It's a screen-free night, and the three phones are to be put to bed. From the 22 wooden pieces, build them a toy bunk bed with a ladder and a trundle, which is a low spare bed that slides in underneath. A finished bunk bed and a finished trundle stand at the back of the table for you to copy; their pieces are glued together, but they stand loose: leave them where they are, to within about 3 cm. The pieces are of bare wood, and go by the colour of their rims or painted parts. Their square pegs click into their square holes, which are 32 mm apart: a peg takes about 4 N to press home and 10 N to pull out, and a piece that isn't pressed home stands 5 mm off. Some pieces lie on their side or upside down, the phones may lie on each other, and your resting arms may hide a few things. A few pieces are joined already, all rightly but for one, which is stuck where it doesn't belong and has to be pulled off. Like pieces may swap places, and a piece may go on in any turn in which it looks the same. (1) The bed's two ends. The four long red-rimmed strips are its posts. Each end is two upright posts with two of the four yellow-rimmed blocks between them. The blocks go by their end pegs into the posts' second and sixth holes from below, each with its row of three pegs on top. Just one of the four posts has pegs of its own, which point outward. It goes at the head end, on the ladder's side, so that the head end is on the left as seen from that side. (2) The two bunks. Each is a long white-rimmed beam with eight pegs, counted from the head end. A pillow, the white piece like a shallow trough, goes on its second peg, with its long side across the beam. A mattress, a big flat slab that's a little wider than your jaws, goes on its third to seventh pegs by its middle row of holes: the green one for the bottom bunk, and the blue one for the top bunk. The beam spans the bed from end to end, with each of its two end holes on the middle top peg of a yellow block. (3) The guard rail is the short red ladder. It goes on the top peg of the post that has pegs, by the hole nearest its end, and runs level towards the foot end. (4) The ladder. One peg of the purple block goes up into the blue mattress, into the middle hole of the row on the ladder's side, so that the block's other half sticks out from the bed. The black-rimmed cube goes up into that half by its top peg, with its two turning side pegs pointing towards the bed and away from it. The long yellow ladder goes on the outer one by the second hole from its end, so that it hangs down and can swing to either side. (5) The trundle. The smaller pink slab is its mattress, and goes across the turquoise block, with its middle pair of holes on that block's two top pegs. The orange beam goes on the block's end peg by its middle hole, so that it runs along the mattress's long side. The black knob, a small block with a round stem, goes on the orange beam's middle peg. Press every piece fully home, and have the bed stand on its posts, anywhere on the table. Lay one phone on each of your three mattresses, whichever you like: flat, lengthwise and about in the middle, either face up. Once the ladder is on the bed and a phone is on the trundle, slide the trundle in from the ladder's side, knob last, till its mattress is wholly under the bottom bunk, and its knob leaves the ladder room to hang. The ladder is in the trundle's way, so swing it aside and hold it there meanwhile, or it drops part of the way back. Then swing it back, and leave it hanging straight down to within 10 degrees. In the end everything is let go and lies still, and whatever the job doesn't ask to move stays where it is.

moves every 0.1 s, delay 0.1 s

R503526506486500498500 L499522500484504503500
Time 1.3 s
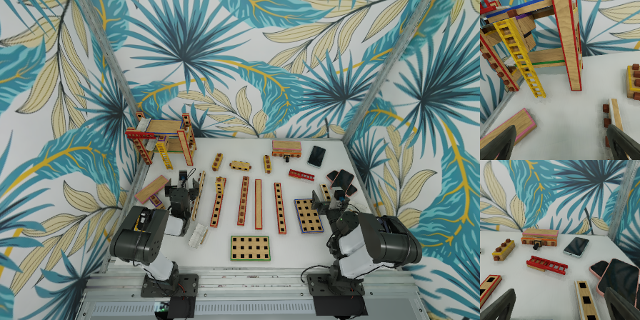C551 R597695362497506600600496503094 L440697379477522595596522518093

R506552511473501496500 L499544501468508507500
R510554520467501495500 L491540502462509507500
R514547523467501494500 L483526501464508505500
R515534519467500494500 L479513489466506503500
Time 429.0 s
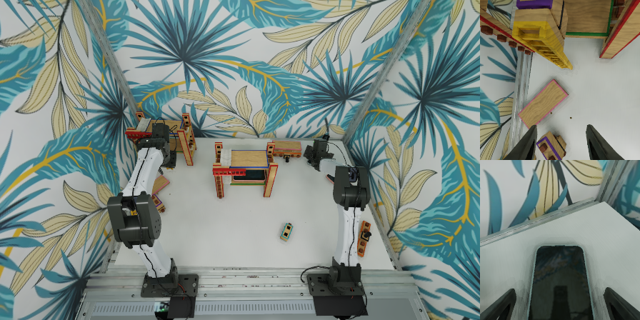C551 R616718435539556573588499453093 L420681386474589538596521518050

L482539451480468475500
L484536450480467476500
L486535452480469478500
L487533454481470479500
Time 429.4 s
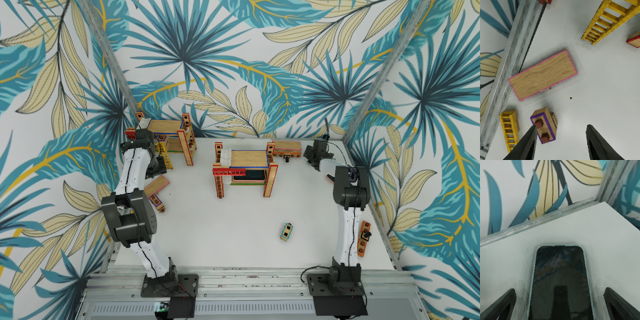C551 R616718435539556573588499453093 L413688375485597520588504547050

L489530462485476483500
L491529469487480486500
L495533477489487490500
L497538481490491491500
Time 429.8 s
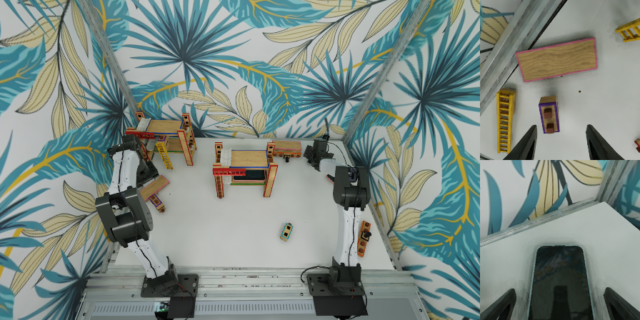C551 R616718435539556573588499453093 L407692369492599513576497565050

L503545478488495492500
L506547477487498493500
L506538479488499494500
L504528483490500495500
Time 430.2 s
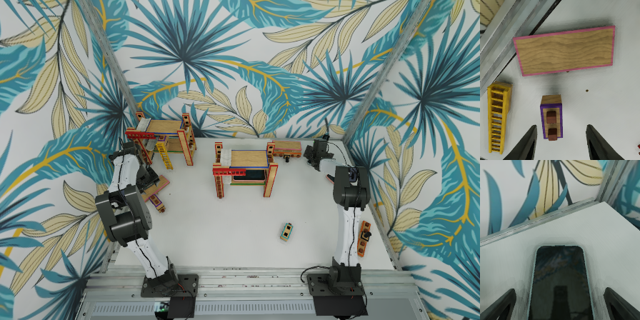C551 R616718435539556573588499453093 L408700365496600507573498568050

L503519487492500496500
L502517486492500496500
L503517485491500496500
L503517484491500496500
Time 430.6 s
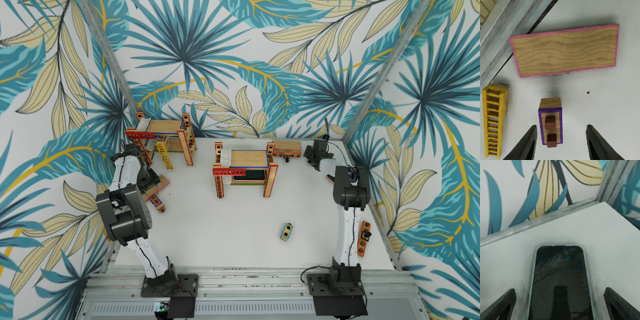C551 R616718435539556573588499453093 L408701366496600508573497568050

L503516485491500497500
L502511487493500497500
L501504492496500498500
L500500495
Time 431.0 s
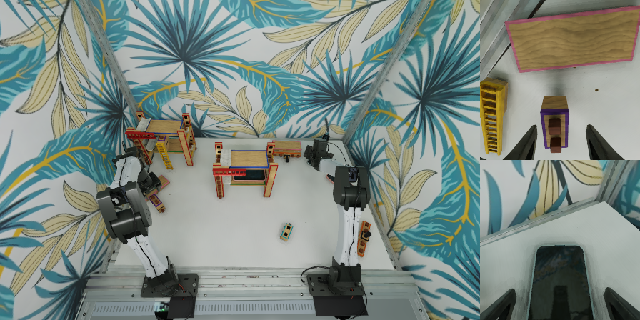C551 R616718435539556573588499453093 L409705363499600501572500569050

L501499498
hold
hold
hold
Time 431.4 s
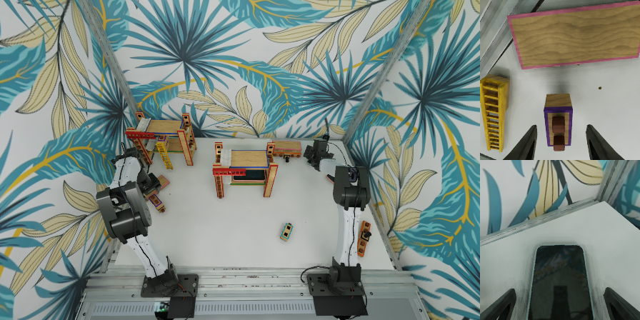C551 R616718435539557573588499453093 L409706362499600500572500569050

hold
R502505505 L498506504501500502500
R504509509499499501500 L496512506502500502500
R504509509 L497512506503500502500
R505509511 L497513507503500502500
R507506511 L496513507502500502500
R507503513 L496513507502499502500
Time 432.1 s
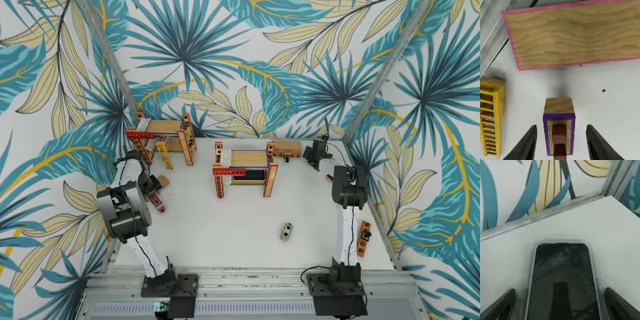C551 R617722437538558572589499454093 L409709362499600500572500569050

R507502512 L497513505
R506502511 L498512503500499501500
R506501511 L498510502
R506502510501500499500 L498510502
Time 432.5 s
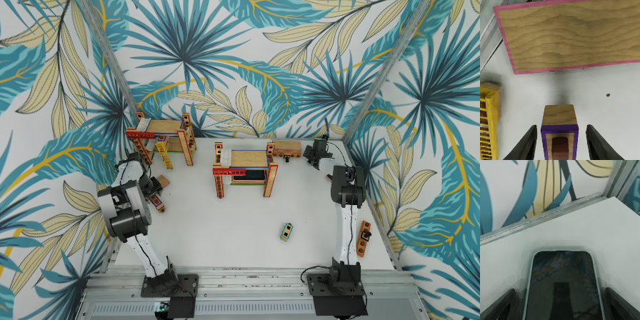C551 R618723440538558572589500454093 L409712362500600500572501569050

R506502509 L499510501500500501500
R505501507 L498507502
R504500505 L498504504
R503500504 L498503504
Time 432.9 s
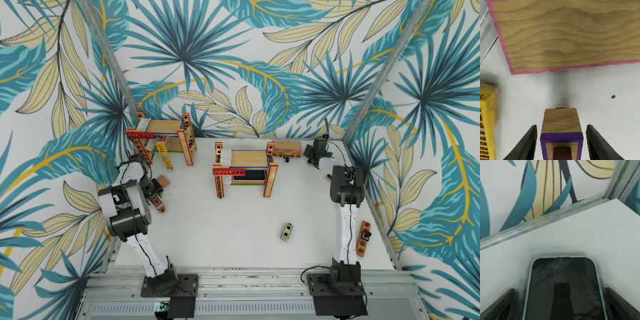C551 R619724442538557573589500454093 L409714361500600499572501569050

R503500503 L498503503
R503500503 L498503503
R503500503 L498503504
R503500502 L498502503
R502500501500500499460 L498502502500499501460
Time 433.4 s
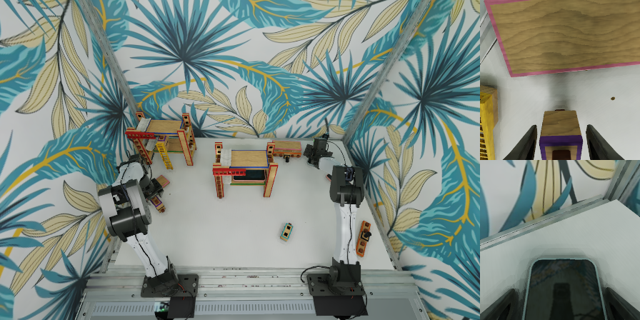C551 R619724443538557573589500454093 L409715362500600499572501569050

R501500501500500500460 L498501501500500501460
R500500501500500500460 L499500501500500501467
R499500501500500500460 L499500501500500501470
R499500500500500500460 L499500501500500501470
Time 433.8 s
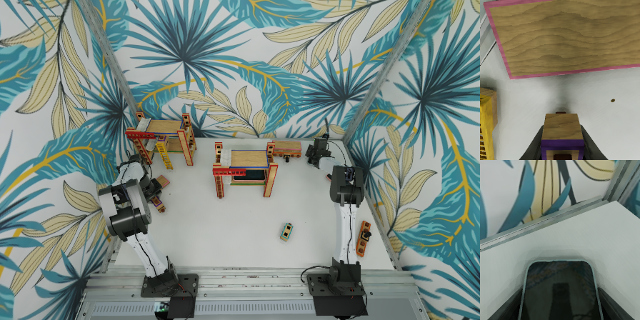C551 R620724443538557573589500454074 L409715362499600499572501569031

R500500500500500500460 L498500500500499501470
hold
hold
hold
hold
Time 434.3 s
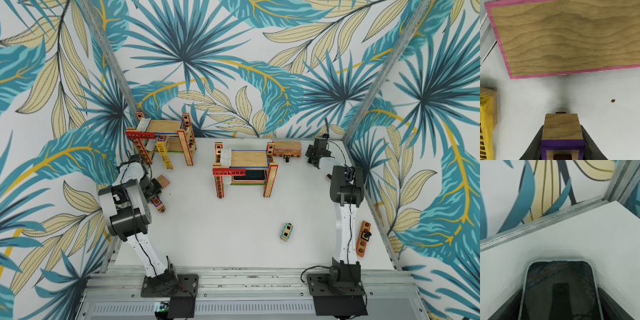C551 R620724443538557573589500454074 L409715362499600499572501569031

R499494498499500500490 L500490497498500500490
R499488497497500500490 L501480493496500498490
R499480497 L503472495497500497490
R498471498498498500490 L507467499500500494490
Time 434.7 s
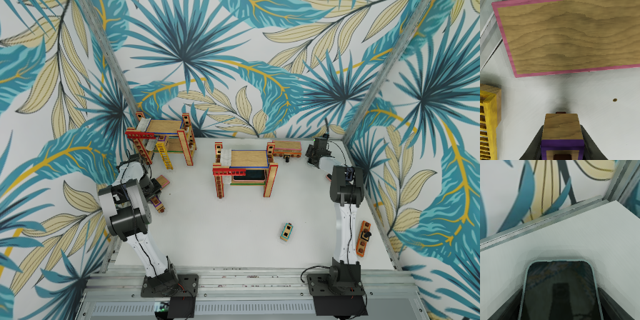C551 R620724442538559571589499454074 L408712361499600498572503570031

R492464500499495500490 L518465506506501490490
R486456502500493499490 L528462513512501486490
R475442505502489499490 L549461515518503480490
R468427509504486499490 L567457515522506476490
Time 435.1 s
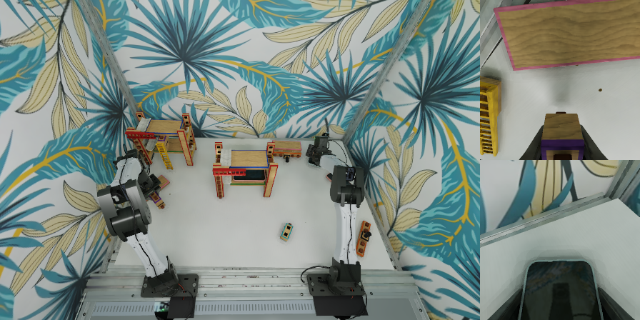C551 R619723441536563569590496457074 L412707364506600502571494570031

R457413513508483499490 L583459507524509471490
R450399517512481499490 L592464500524511467490
R447392515515480499490 L592468491522511465490
R448391512515480499490 L589467487521512464490
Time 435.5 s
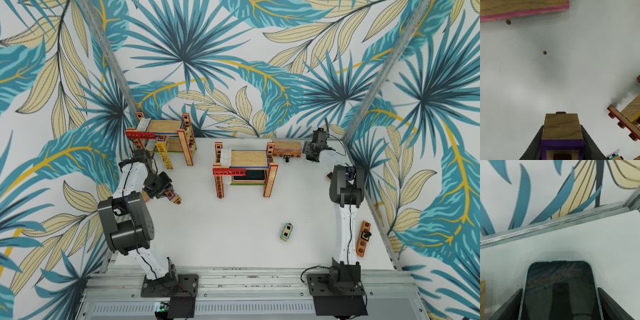C551 R607712444524564573596496473074 L435700362531593518572464559031

R450395507515480499490 L582467480519513466490
R451399503515480499490 L575467475518513468490
R450402498514480499490 L558471475514511474490
R449402496514480499490 L545475476511509479490
